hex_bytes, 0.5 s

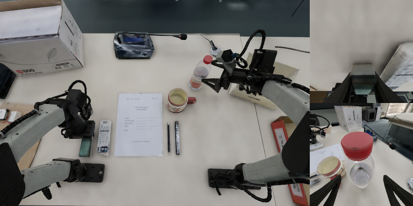R 218 578 345, -80 42 43, 48 2 88, 92. L -295 706 103, 0 98 -22, 100 0 -1, 43. Camera 728, 0 94 34, 100 0 0

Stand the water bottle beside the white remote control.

7FF8018CF800800800015800800800800800800FFF
